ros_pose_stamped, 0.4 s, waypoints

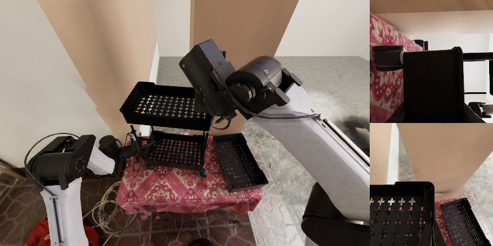R 397 -54 353, 80 -10 -60, -12 -99 0, 3. L 427 179 65, 34 -94 -3, 0 -3 100, 53. Camera 44 30 623, 69 0 -73, 0 -100 0
right_pose: {position: {x: 0.3967, y: -0.0542, z: 0.3531}, orientation: {x: 0.892, y: -0.056, z: 0.448, w: 0.027}}
right_gripper: {position: 0.0031}
left_pose: {position: {x: 0.4269, y: 0.1791, z: 0.0652}, orientation: {x: 0.707, y: 0.118, z: 0.124, w: 0.686}}
left_gripper: {position: 0.0527}

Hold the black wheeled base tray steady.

right_pose: {position: {x: 0.3986, y: -0.0540, z: 0.3446}, orientation: {x: 0.892, y: -0.060, z: 0.447, w: 0.030}}
right_gripper: {position: 0.0000}
left_pose: {position: {x: 0.4260, y: 0.1793, z: 0.0623}, orientation: {x: 0.707, y: 0.125, z: 0.118, w: 0.686}}
left_gripper: {position: 0.0116}
